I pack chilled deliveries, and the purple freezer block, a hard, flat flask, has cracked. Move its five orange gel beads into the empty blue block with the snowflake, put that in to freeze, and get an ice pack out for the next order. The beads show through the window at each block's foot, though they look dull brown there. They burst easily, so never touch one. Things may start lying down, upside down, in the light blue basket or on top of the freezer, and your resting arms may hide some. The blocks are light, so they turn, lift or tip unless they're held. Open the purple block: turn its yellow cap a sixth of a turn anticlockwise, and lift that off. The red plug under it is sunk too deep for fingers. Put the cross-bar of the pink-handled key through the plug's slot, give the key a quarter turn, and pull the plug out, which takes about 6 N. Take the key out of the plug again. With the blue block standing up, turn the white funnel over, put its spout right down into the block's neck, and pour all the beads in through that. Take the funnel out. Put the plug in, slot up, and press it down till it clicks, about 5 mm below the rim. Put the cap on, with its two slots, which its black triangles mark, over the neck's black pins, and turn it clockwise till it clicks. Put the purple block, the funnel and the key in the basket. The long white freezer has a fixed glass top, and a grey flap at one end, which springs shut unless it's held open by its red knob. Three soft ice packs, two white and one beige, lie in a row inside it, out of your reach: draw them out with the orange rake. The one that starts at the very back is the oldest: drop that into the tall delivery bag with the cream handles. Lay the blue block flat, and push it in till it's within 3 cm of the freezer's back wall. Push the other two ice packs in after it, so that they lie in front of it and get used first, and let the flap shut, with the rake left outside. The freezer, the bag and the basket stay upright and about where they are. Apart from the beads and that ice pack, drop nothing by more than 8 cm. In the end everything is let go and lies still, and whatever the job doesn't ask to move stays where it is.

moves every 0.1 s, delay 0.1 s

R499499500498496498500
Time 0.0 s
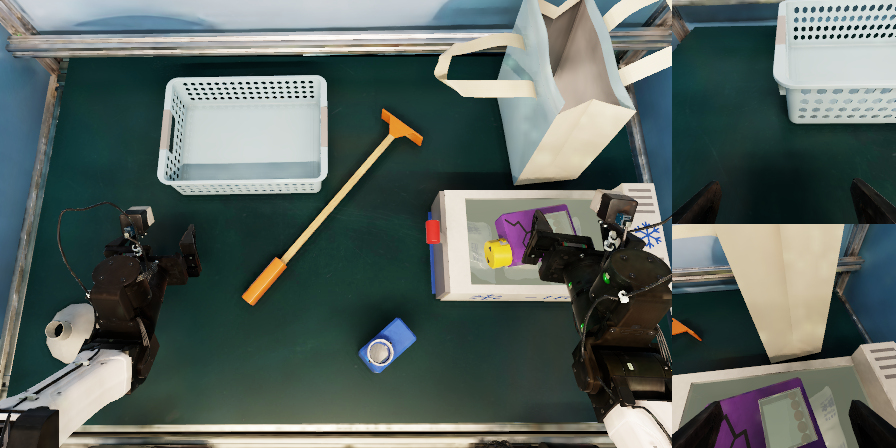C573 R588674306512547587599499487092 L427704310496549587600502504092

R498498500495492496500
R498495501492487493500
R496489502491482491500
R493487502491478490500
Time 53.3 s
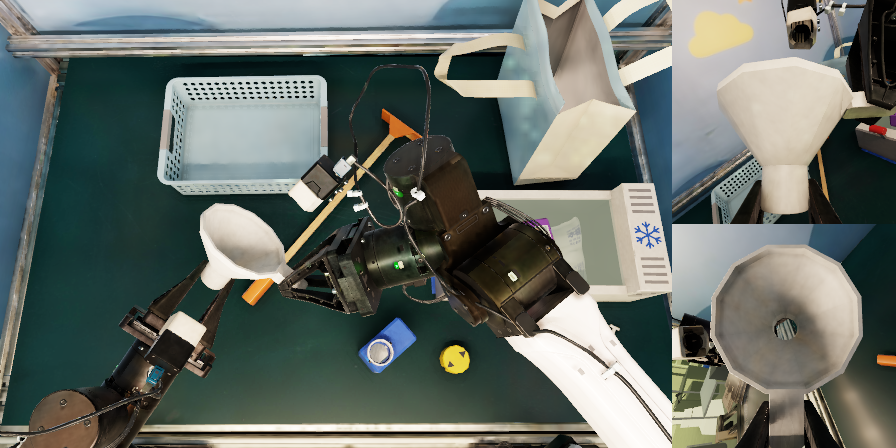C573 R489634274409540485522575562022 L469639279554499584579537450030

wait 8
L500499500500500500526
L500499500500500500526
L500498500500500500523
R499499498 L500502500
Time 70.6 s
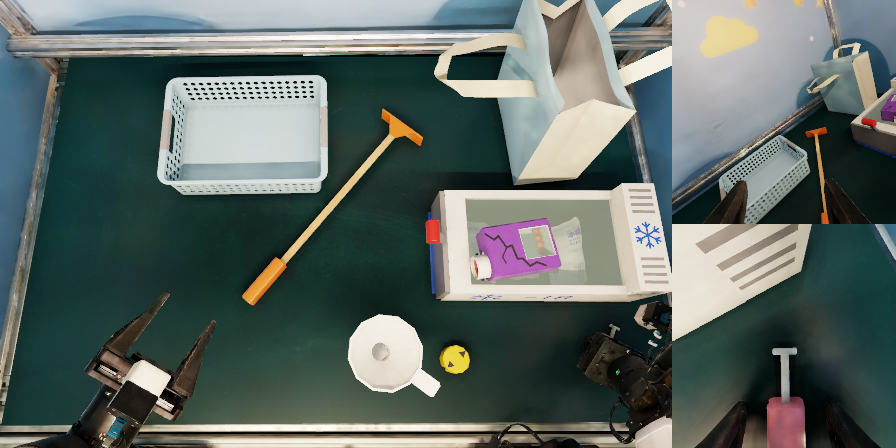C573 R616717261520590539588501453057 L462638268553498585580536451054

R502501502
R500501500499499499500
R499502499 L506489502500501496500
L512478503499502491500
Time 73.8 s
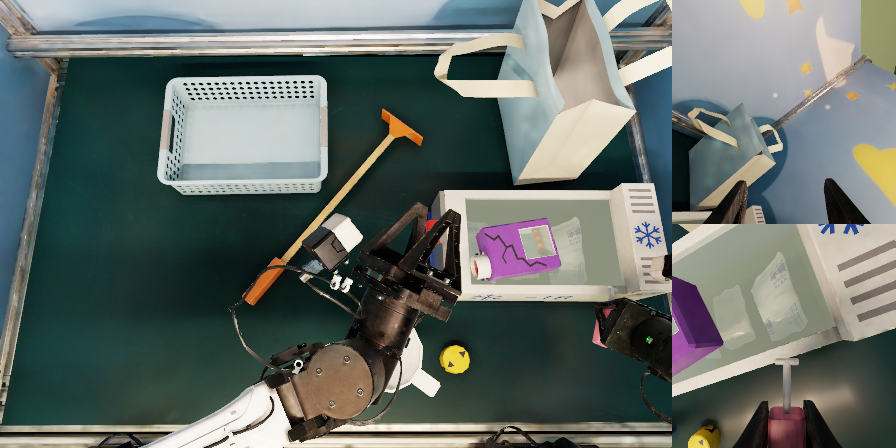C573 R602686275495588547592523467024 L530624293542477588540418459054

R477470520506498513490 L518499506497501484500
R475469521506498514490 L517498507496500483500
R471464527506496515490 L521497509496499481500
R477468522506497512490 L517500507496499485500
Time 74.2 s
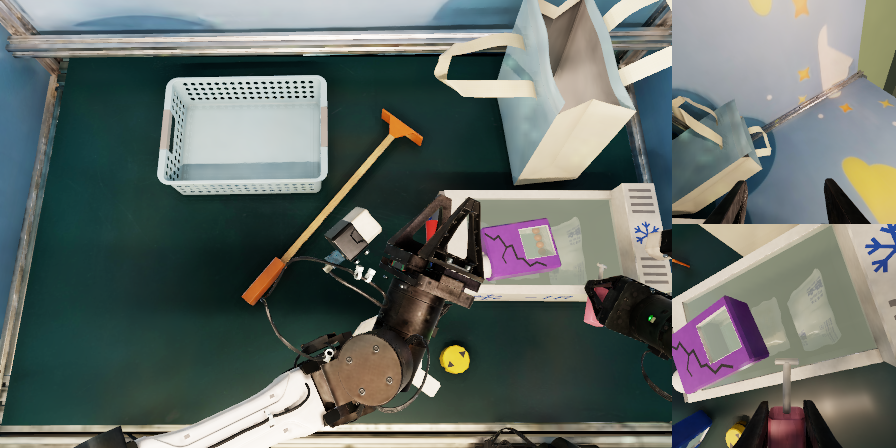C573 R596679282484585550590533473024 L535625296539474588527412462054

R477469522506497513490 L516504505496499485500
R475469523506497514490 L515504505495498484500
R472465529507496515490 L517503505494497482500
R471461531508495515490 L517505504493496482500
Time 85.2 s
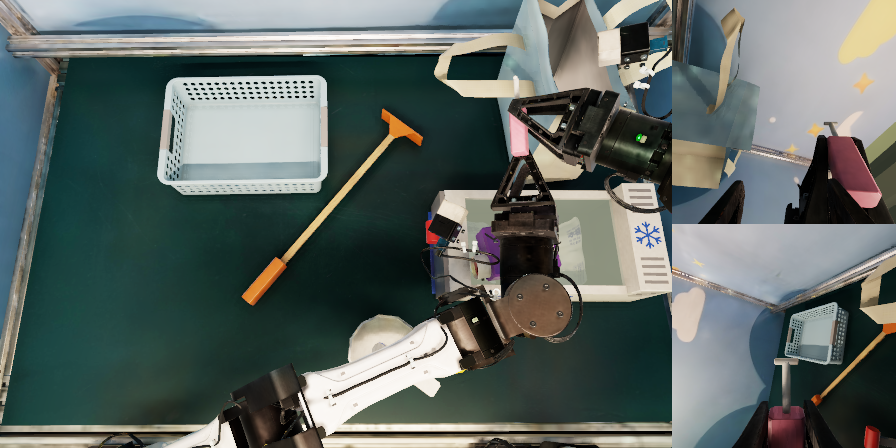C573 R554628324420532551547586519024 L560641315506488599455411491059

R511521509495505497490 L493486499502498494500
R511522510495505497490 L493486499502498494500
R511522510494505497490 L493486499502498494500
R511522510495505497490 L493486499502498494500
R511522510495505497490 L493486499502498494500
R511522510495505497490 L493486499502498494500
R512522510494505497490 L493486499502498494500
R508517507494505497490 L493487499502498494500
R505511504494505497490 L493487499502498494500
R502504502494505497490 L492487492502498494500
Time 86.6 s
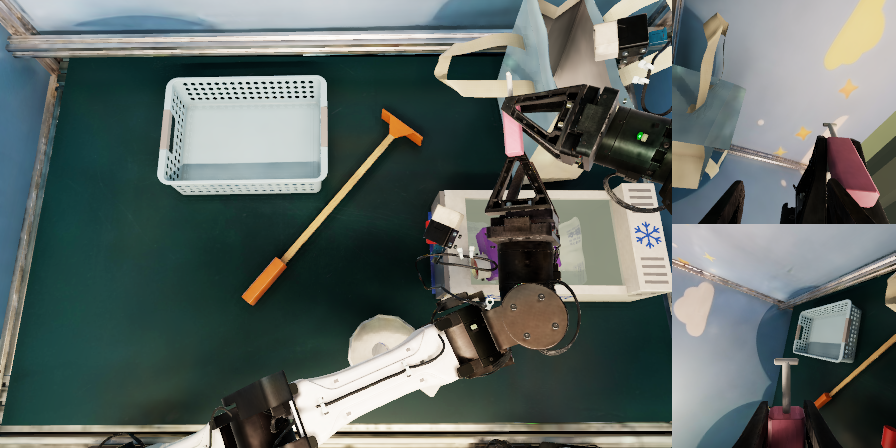C573 R550622321419531550546586522024 L556635311501486599452413488059

R513521511493507496490 L503502483501502499519
R505514506495503499490 L512515490499504506519
R499507503 L527544495496506517511
R497501500 L541567501494507524500
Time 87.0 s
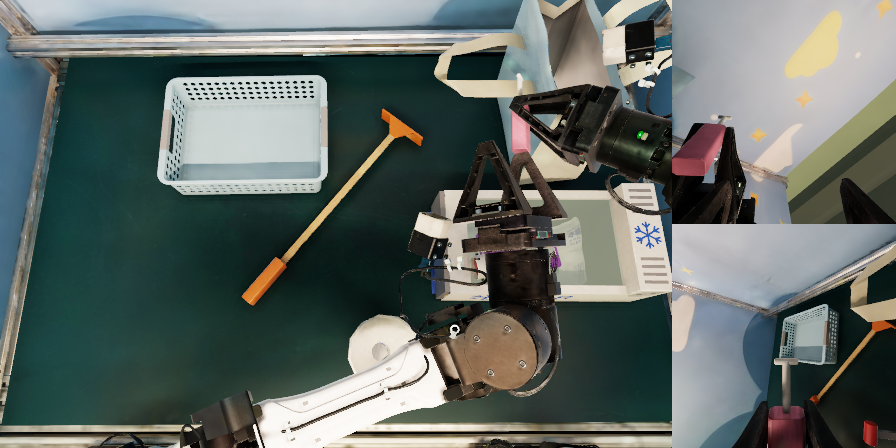C573 R554627324426538555552584512024 L544614305492480598433429480077

R497499499 L547577504493507528500
R496498499 L549576504493507528500
R497498499 L548575504493507528500
R497498499 L549575504493508527500
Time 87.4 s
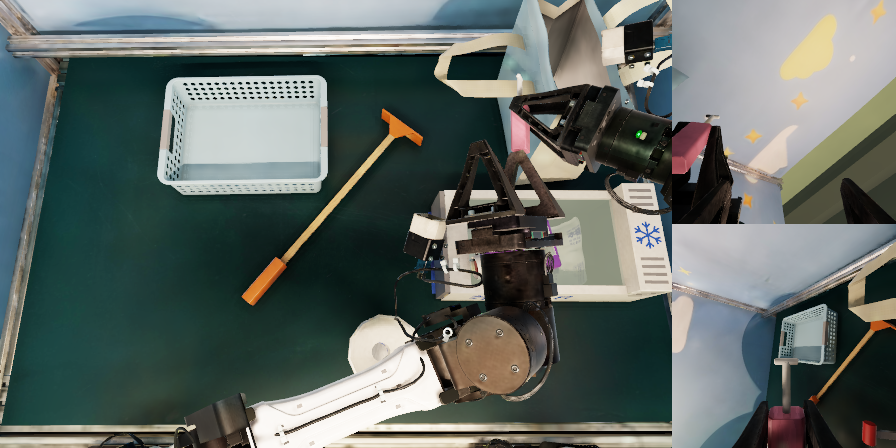C573 R554628324426538555552584512024 L542614304491480598432429479078

R498498499 L549575505493508527500
R498498499 L547572505494508526500
R499498500 L543565505495507523500
R500498501 L535555504495505519500
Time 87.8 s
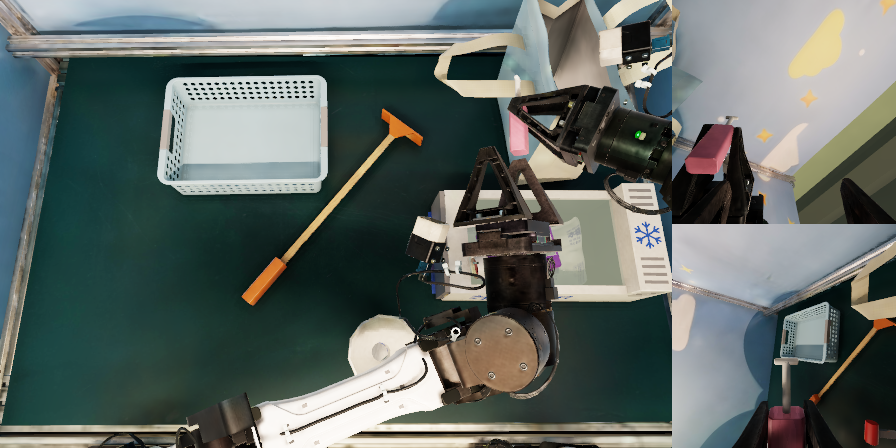C573 R554628324424538554551585512024 L546619304495481598438424482078

R500498501 L523540503496503515500
L510522501497501510500
L502508499498500506500
L499502498498500505500
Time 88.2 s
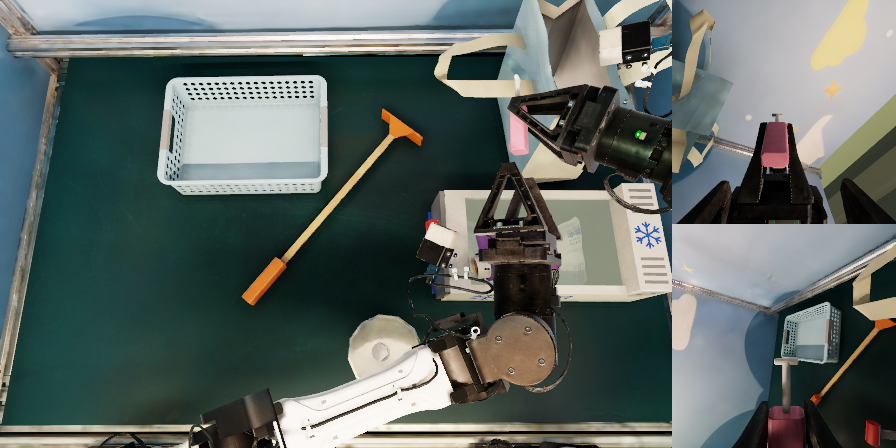C573 R554628324424537554551585513024 L553629305501484599447416487078

L497500497499500504500
L497496498499500503500
L495491498
L494486499
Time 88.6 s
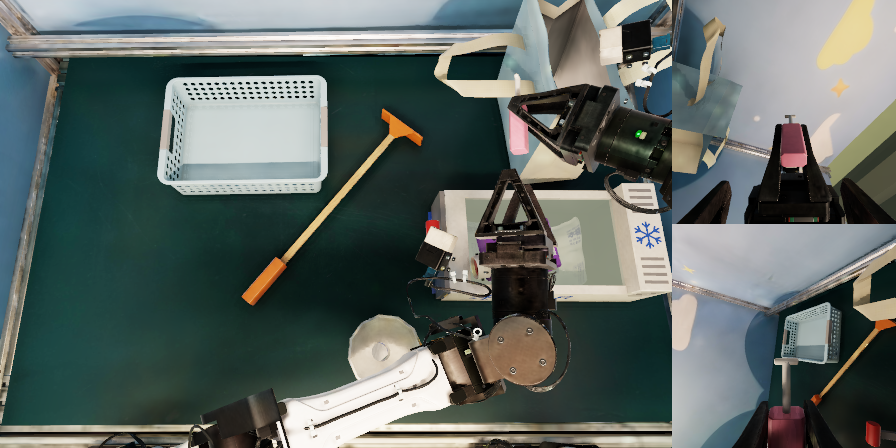C573 R554627324424537554551585513024 L554633304502485599450414488078

L494486499
L494487499
L495489499
L496493499
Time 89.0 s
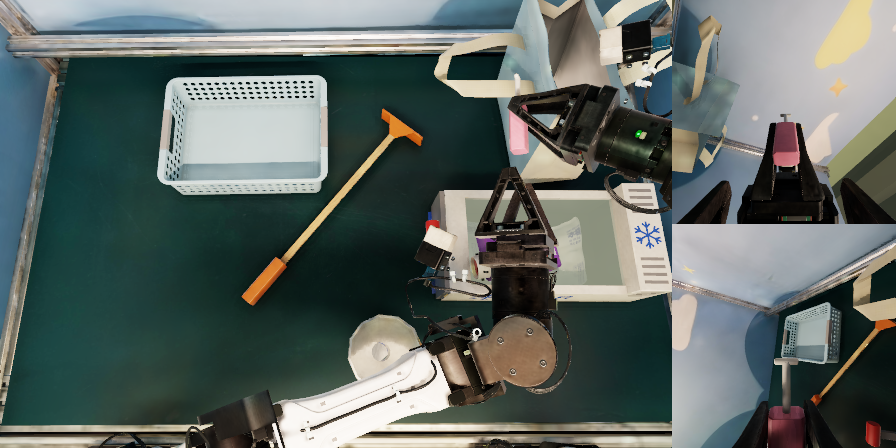C573 R554627324424537554551585513024 L553631304502485599450414488078

L498498500
L500502501
L500503501
L500503501
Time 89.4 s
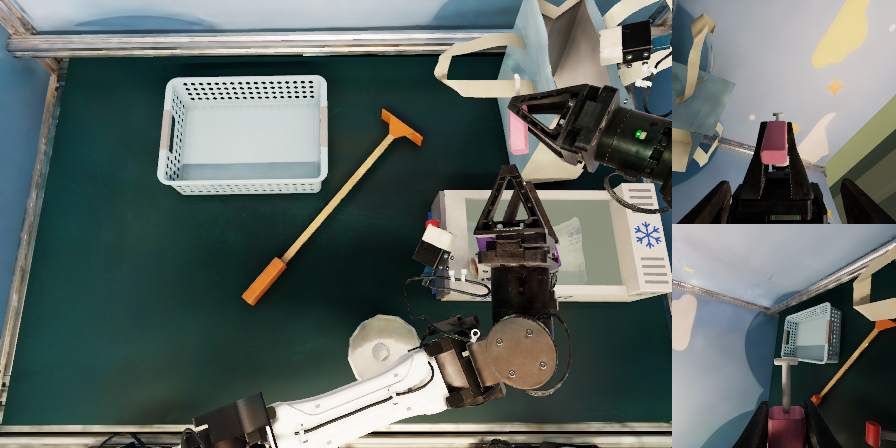C573 R554627324424537554551585513024 L552629304502485599450414488078

L500503501
L500502501
L500502501
L500502501
L500502501
L500502501
L500502501
L500502501
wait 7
L501502500
L501502500
L501502500
R498503495499500500490 L501502500
R496506491498500500490 L501502500
R494505483 L501502500
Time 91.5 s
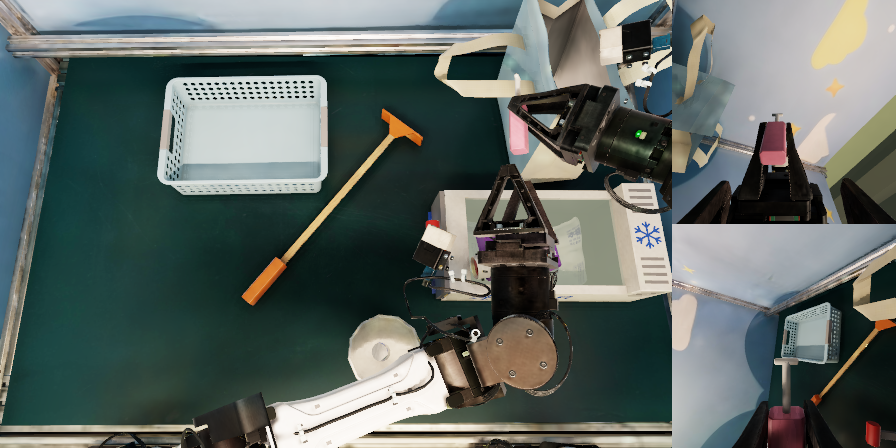C573 R554628324424537554551585513024 L552629304502485599450414488078

R492503476 L501502501
R492495476 L501502500
R493488477503499500490
R495489481504499500490
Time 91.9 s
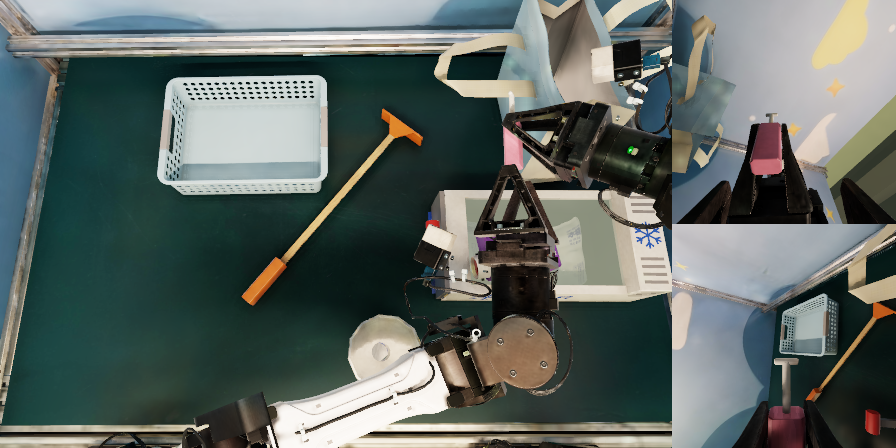C573 R553630320425539553551586510024 L552629304502485599450414488078

R496494483
R497496483
R497495485502499500490
R497497484
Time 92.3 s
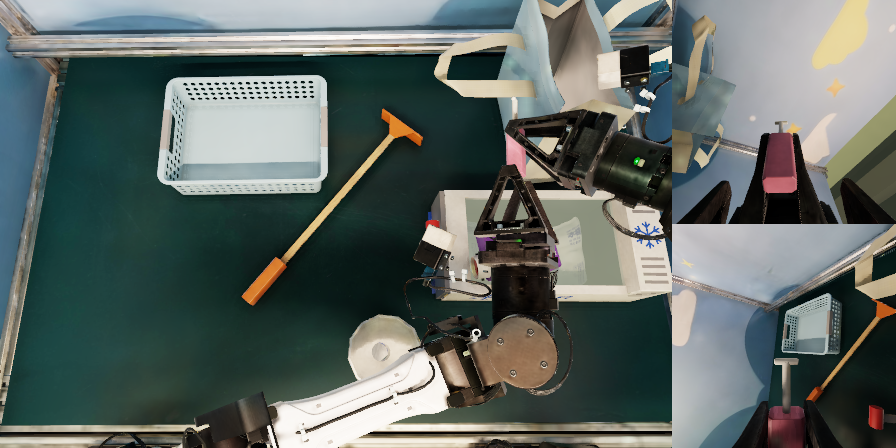C573 R553628317425538554551585512024 L552629304502485599450414488078

R497499483
R497499484
R497498488
R497498491
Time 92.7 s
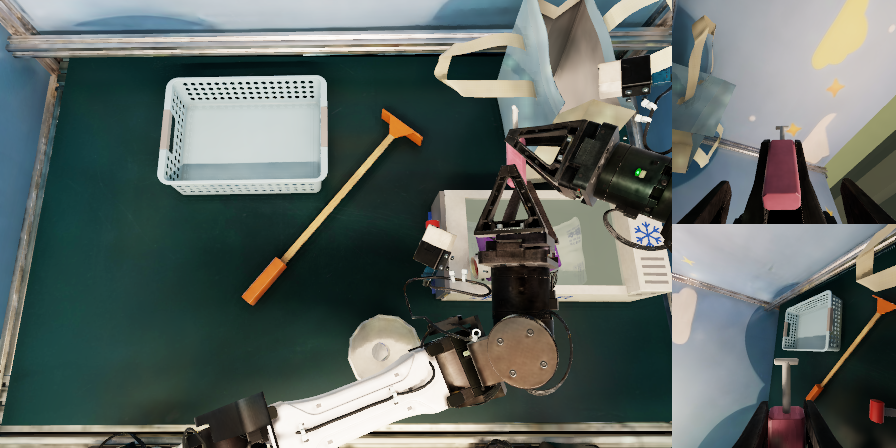C573 R552628314425538554551585512024 L552629304502485599450414488078

R498499492
R498499492
R498498492
R498497493
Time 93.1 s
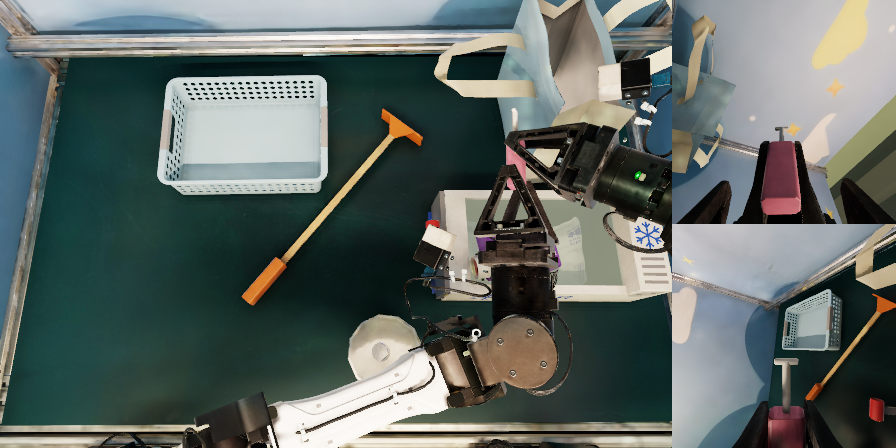C573 R552628313425538554551585512024 L552629304502485599450414488078

R498497496
R498499498
hold
R498501500
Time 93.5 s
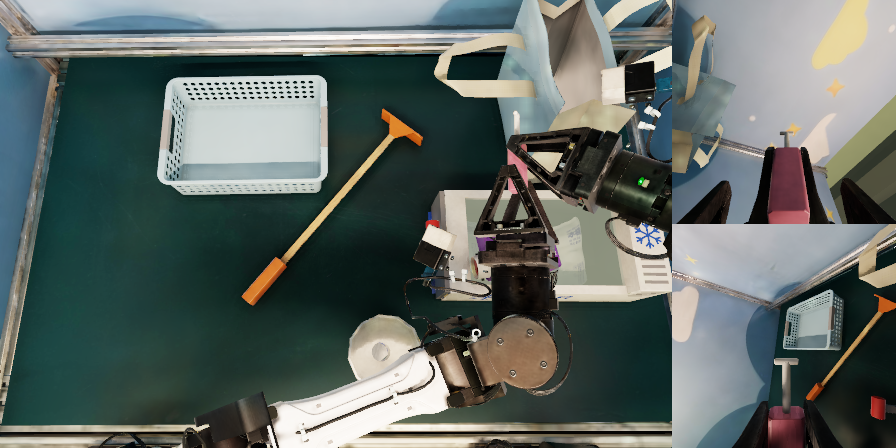C573 R552627312425537554551585513024 L552629304502485599450414488078

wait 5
R499501499
R499502498
R499502498 L500501500500500500460
R499501498 L500501500500500500460
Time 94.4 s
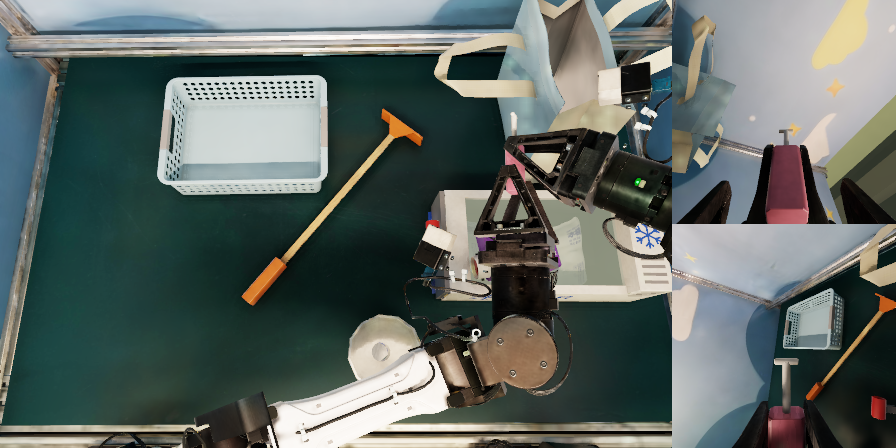C573 R552628312424537554551585513024 L552629304502485599450414488069

R499499498 L500501500500500500460
R500498498 L500501500500500500461
R500499498 L500501500500500500470
L500501501500500500477
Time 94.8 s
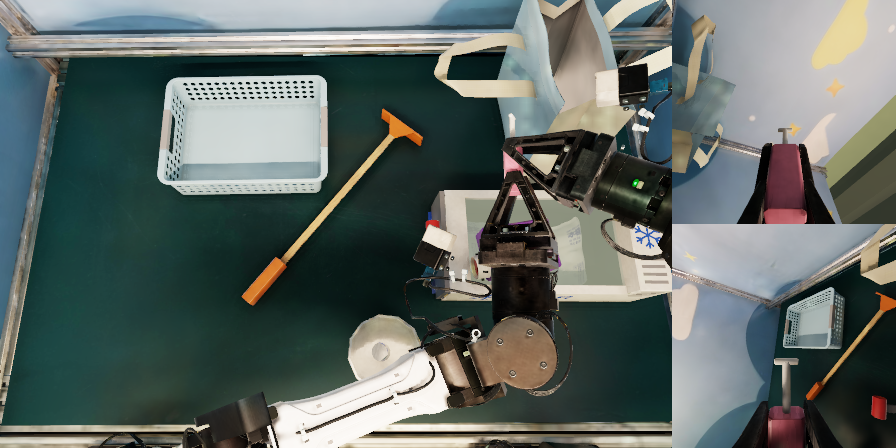C573 R551628311424537553551585514024 L552629304502485599450414488024

L500501501500500500478
L500501501500500500478
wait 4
R500500500500501500526
R500500500500500500526
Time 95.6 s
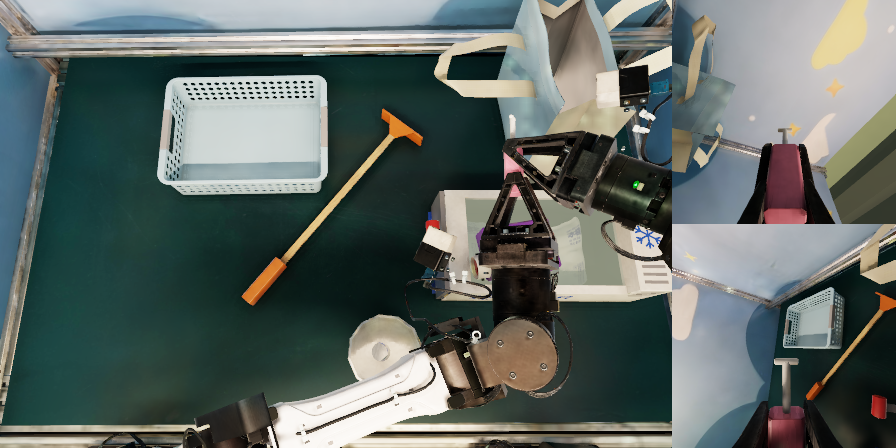C573 R551628311424537554551585513025 L552629303501485599450414488023

R500500500500500500522
R500501502
R500503503
R500503503
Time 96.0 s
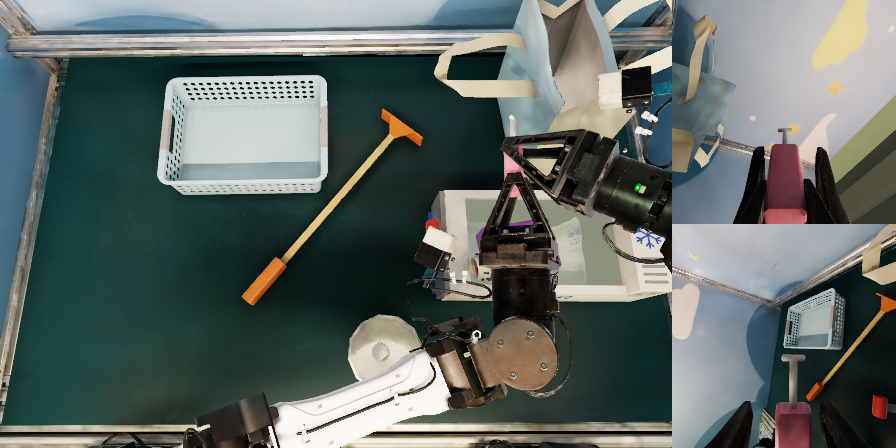C573 R551627310424536554551585514048 L552629303501485599450414488023

R500503503
R500502503
R506496497
R511490491500498501500
R520485484 L496499497
R527484478 L492498494500500499490
R525494480499499498540 L484497489
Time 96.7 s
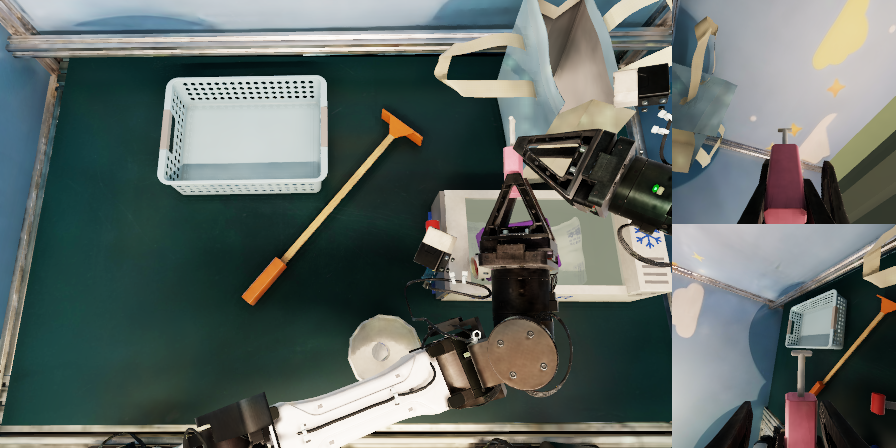C573 R555624309424535554550585516048 L553631303502486599451413489023

R519505482499497495540 L475485485502500496490
R512518488500496489525 L470472482503500493490
R509526493501495483500 L469459480504500490490
R508529495502495480500 L475456484504499490490
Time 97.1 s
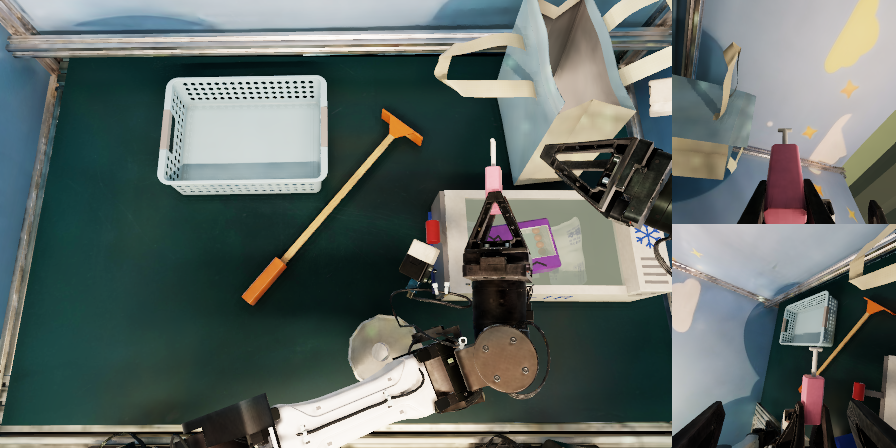C573 R561624305425538554555581519090 L549640301503488599458410491023

R508530496503494478500 L481463489503499491490
R509530495504493477500 L486471493502499493490
R508529494505491476500 L488477495501498495490
R508531494504490475500 L488477495501498495490
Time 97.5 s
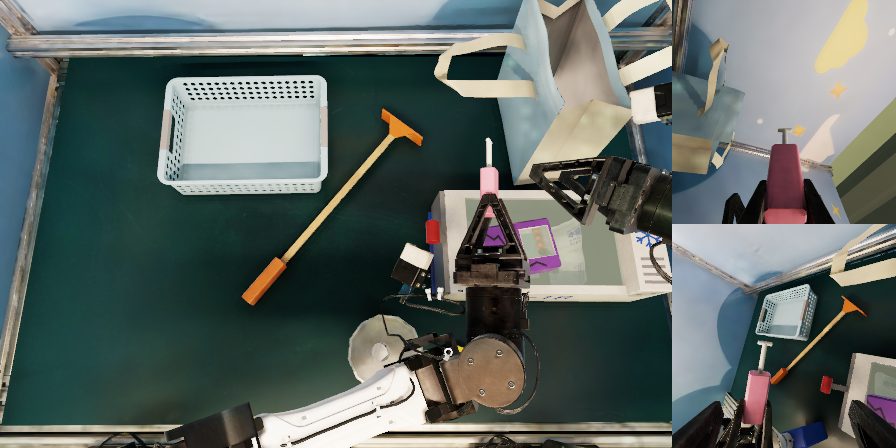C573 R563631305430549551568568527091 L547635299503487599454412490023

R509532493503489475500 L488476495501499495490
R509532493502488475500 L489477495501499495490
R510533492502487475500 L492482496501499496490
R509533492501485475500 L496492498
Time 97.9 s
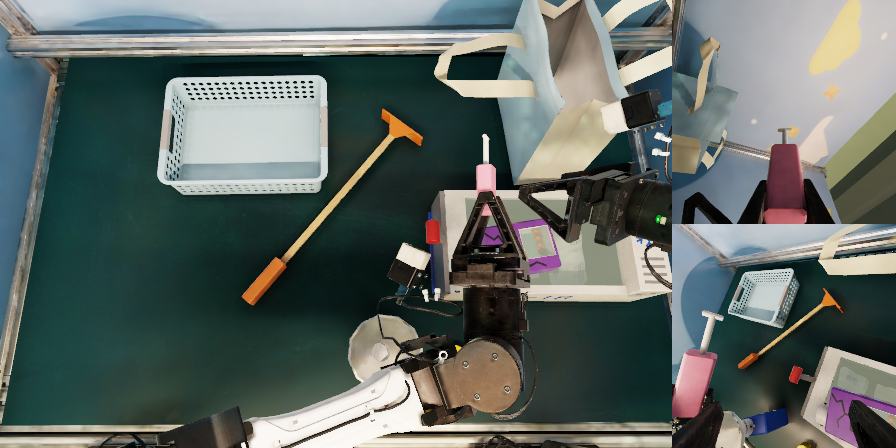C573 R564639304437562547578550539091 L544630298502486599451414488023

R509533491501484475500 L501502500
R510533490500483476500 L503506501
R510532490499482476500 L503506501
R511530489499481477500 L503505501
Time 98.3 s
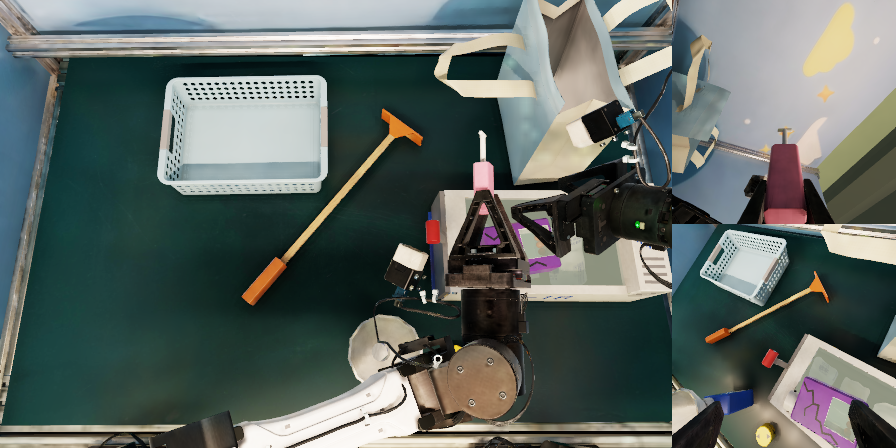C573 R566647303445573541579530553091 L543628298501485599449415488023

R510530489498481477500 L503505501
R510527489498480478500 L503505501
R510526489498479478500 L503505501
R511525489497479479500 L503505501
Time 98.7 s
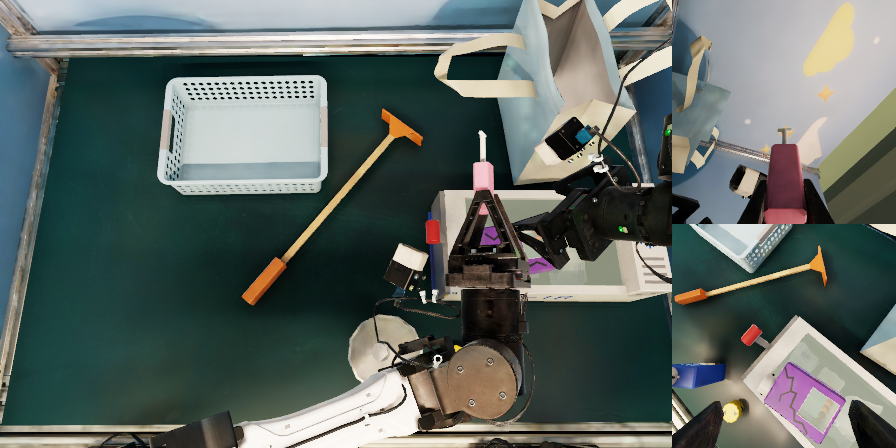C573 R567655302454583533572513568091 L543628298501485599449415488023

R511525489496479479500 L503505501
R511524489496478480500 L503505501
R511524490496477480500 L503504501
R511523491496477481500 L502502501
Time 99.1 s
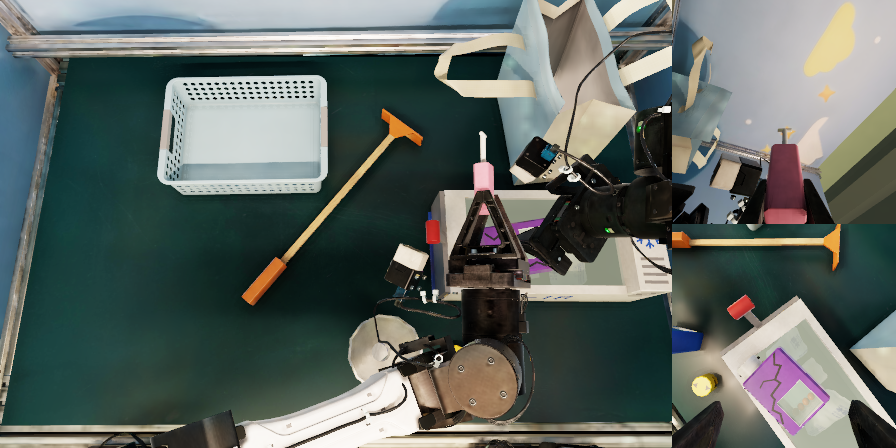C573 R569662302464590525557500582091 L543629298501485599450414488023

R511523492496477481500
R511522492495477482500 L500498500
R511522491495477482500 L500497500
R512522490493476483500 L500497500
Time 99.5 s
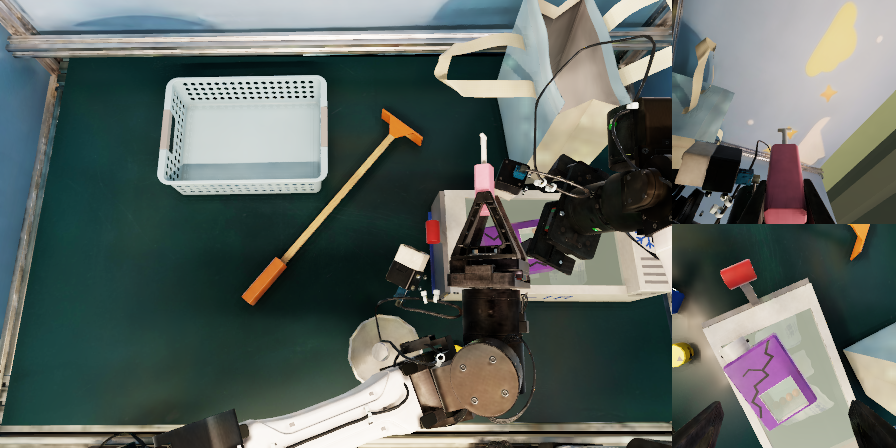C573 R571668303474595518537492593091 L544630298501486599450414488023

R512522488492476483500 L500498500
R510517488492482487500
R510516486491484488500
R509514485491485489500
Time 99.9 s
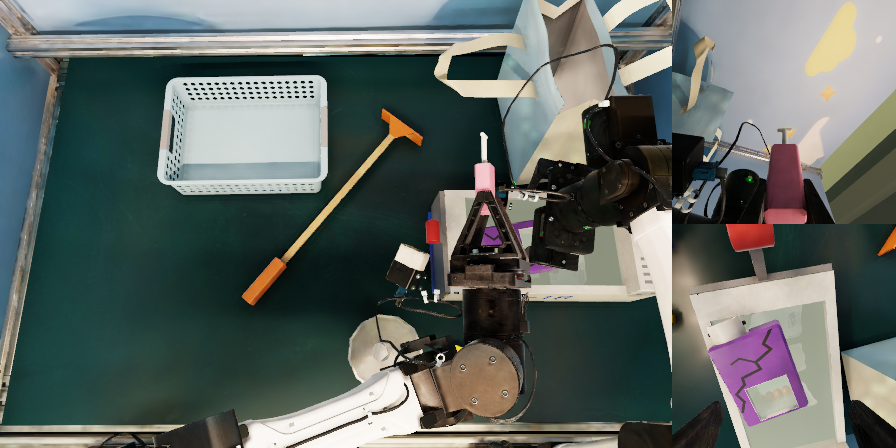C573 R572673303484598513515489598091 L544629298501485599450414488023

R509514485490485489500
R508512485491489492500
R508511484491487491500
R509510483491484489500
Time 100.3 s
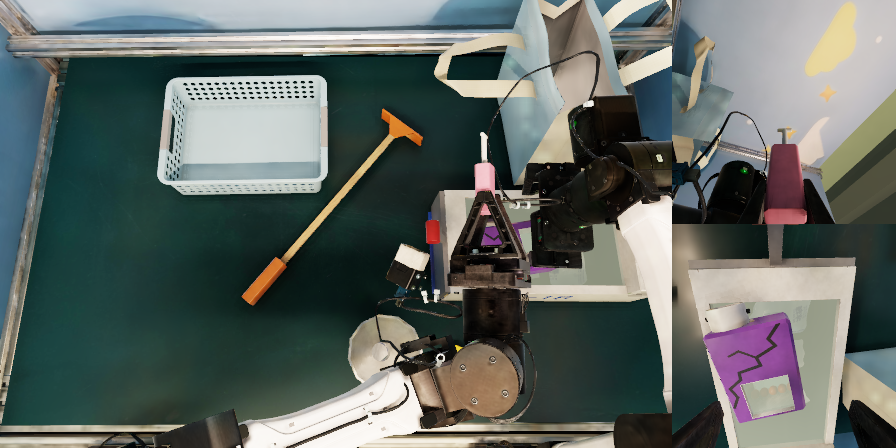C573 R573676303490599510501491600091 L544629298501485599450414488023

R508510483491486490500
R508512483489488491500
R509514483489491492500
R508512483489494493500
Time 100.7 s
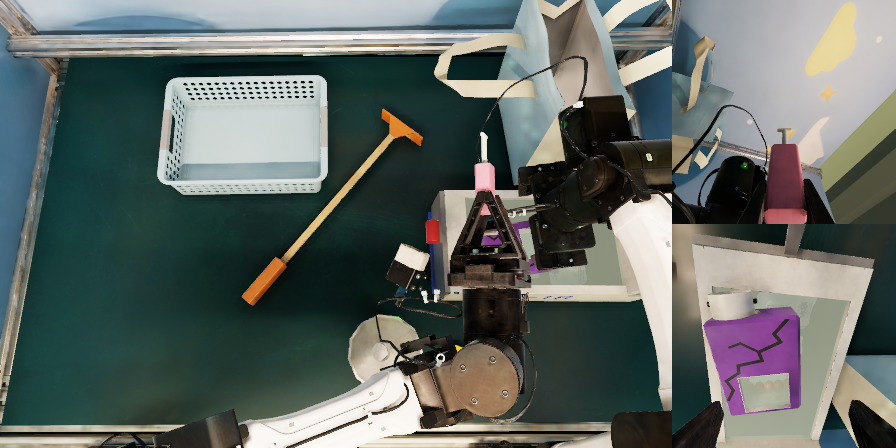C573 R574677303495600508488491599091 L544629298501485599450414488023

R506509483490496494500
R505507482490498496500
R505507482490499496500
R506507482490499497500
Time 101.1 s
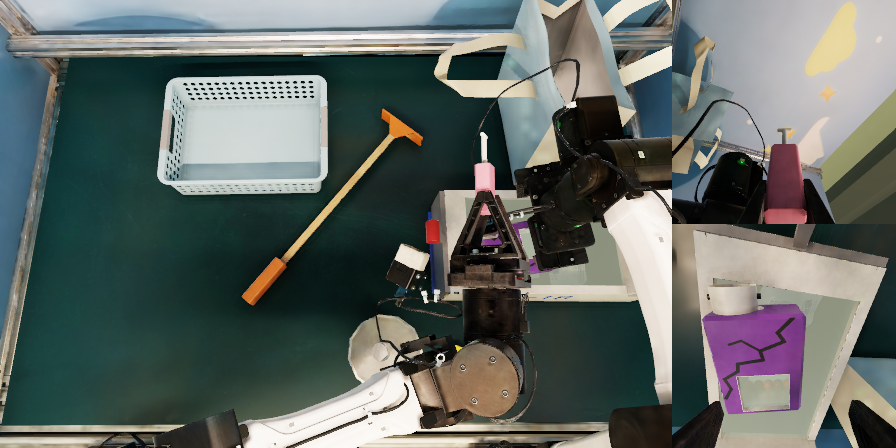C573 R574678303498600507484493598091 L544629298501485599450414488023

R505507483491500497500
R504506484492500497500
R503504487494500498500
R502503491495500499500
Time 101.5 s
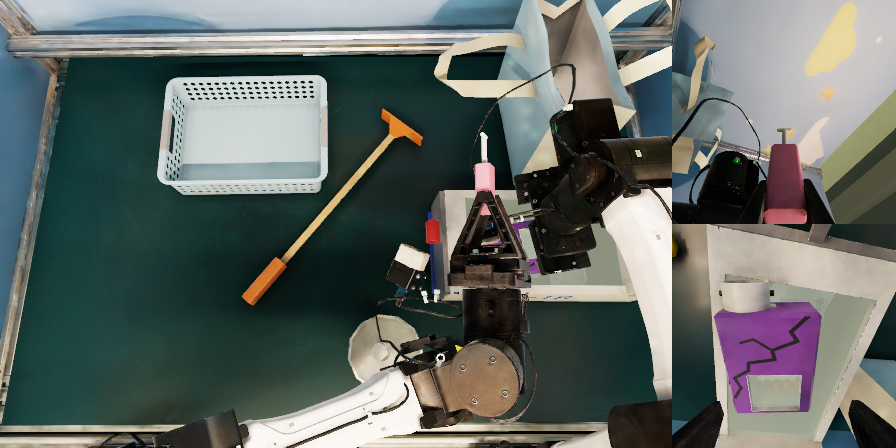C573 R575679300500600502483498599091 L544629298501485599450414488023

R501501495
R500501498
hold
hold
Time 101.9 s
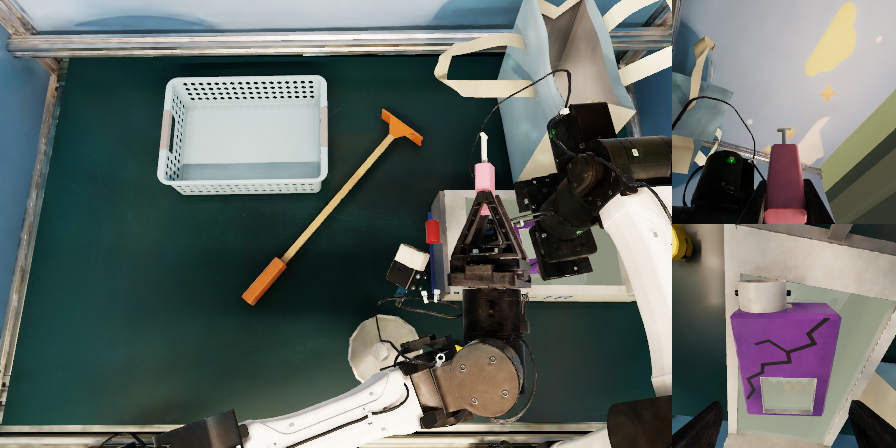C573 R576680298501600498483502599091 L544629298501485599450414488023

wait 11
R498499503504500501500 L497499504500502506490
R497498505507501502500 L494498509500504511490
R495501504507501502500 L485496512498507517490
R494501502507501503500 L475489513497508519490
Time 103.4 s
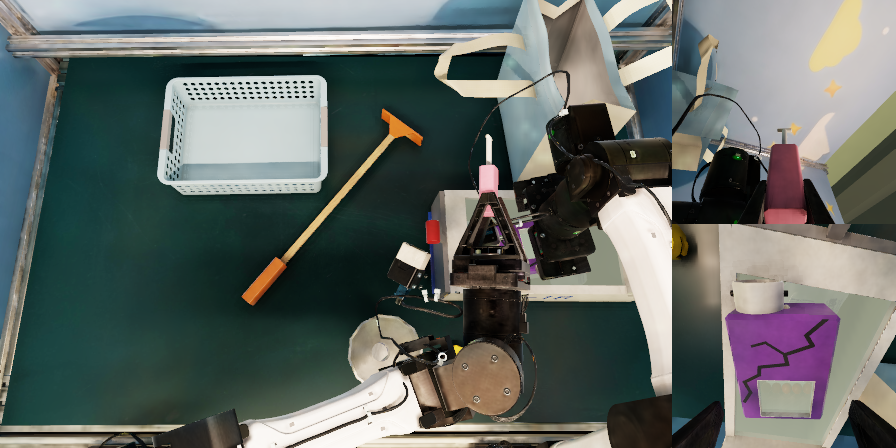C573 R576681299501600499483501599091 L545632298506486599456411490023

R494501502506501503500 L466481514496508517490
R495502503505501502500 L465478512496508514490
R496502503504501502500 L469488509494508514490
R496502503504501502500 L473501508492508516490
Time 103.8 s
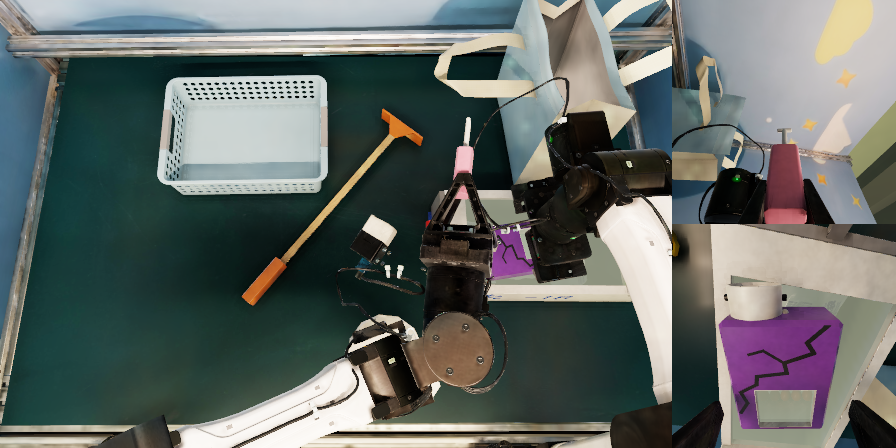C573 R575683299500600502483498599091 L537628303515492598472404496023

R496503502503501502500 L474510508490508517490
R496503501503501502500 L472513507489508517490
R496503501503501502500 L469512506488507516490
R496503501503501502500 L467511504488506515490
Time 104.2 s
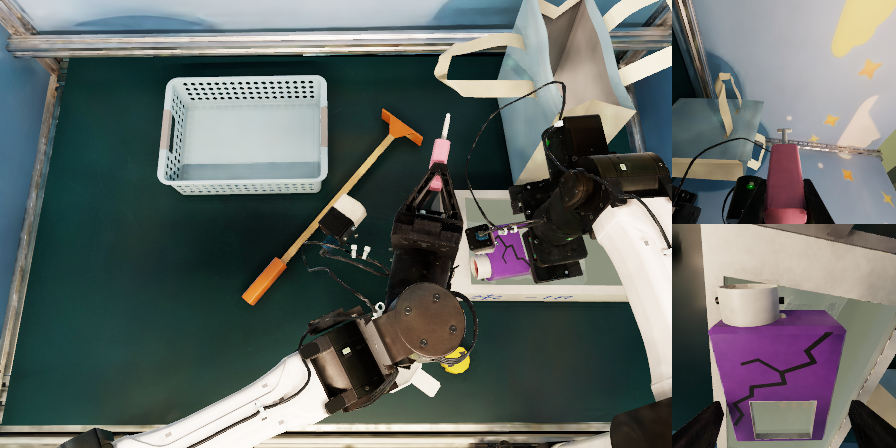C573 R575686299500600502483498599091 L530630306524504597488401507023

R497503502503501501500 L466511502487506514490
R497503502503501501500 L465515500487506513490
R497503501503501501500 L464515499486505513490
R497504501503501501500 L463514497486505512490
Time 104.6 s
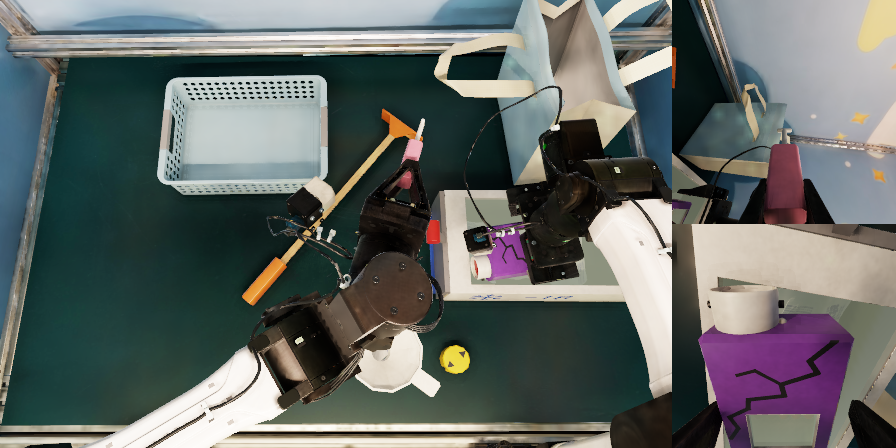C573 R575688299500600502483498599091 L522634307531520593503402520023

R497506501503501501500 L463510496486505511490
R497508502503501501500 L463506494486505509490
R497509502502501501500 L462506492485504508490
R497509503 L463505490485504508490
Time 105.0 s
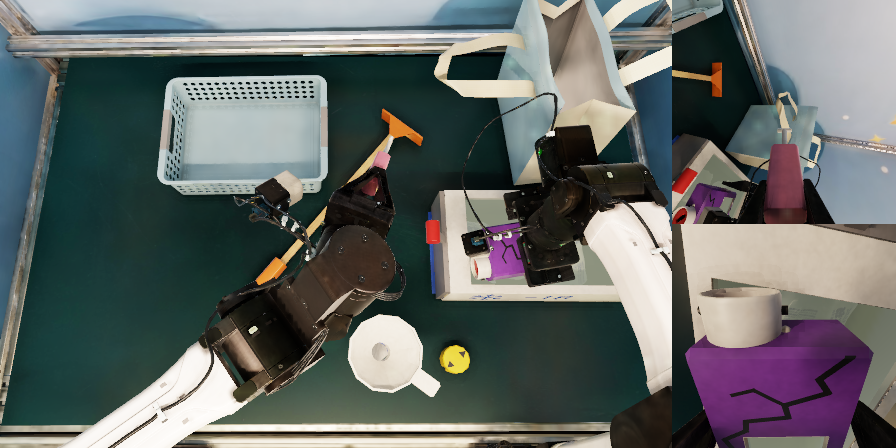C573 R575692299500600502483498599091 L513640307533538586517408535023

R497505503 L463504488484503507490
R497503501 L462504485484503506490
R498502498500501500500 L462505483483502506490
R499502495498500499500 L462505480483502506490
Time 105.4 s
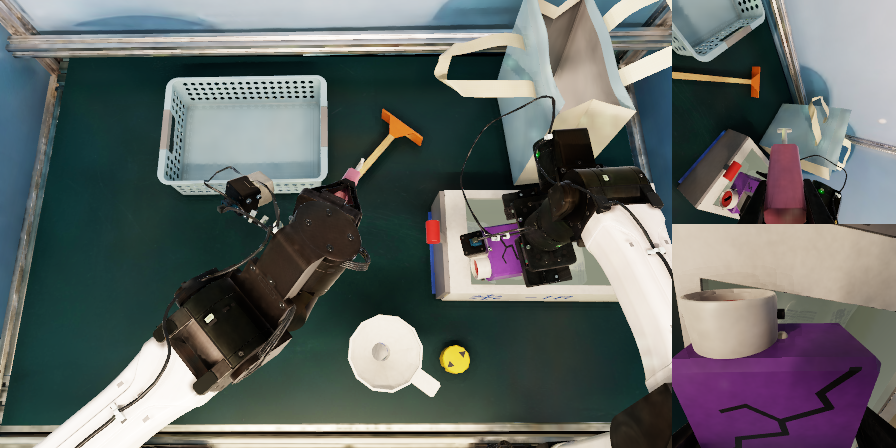C573 R575693299499600503483497599091 L504645304533557576527418550023

R499501495 L463504478482501505490
R500501496 L463504476481501504490
R500501496498500499460 L464505474480500504490
R500501496498500499460 L465505472480500504490
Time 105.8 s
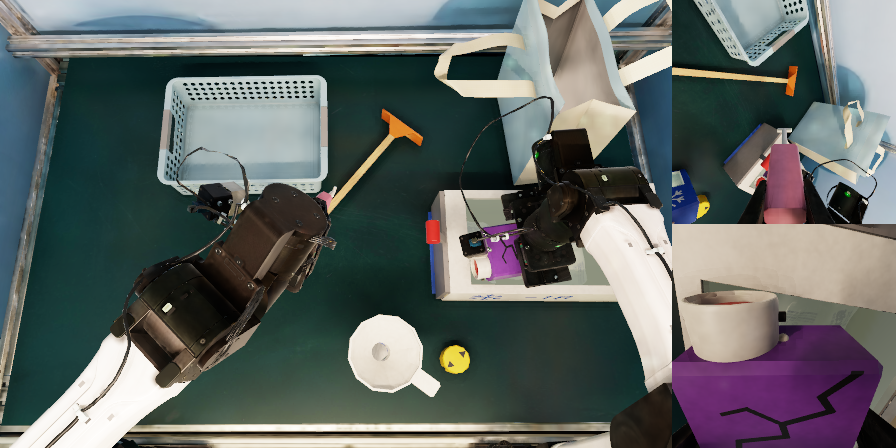C573 R575693299499600502483497599086 L495649299532573561533431565023

R500501497498500500460 L466507468479499504490
R500501496498500500460 L466510465477498505490
R499490497499501500460 L472510471481497504490
R498479498500502501490 L478510478485497503490
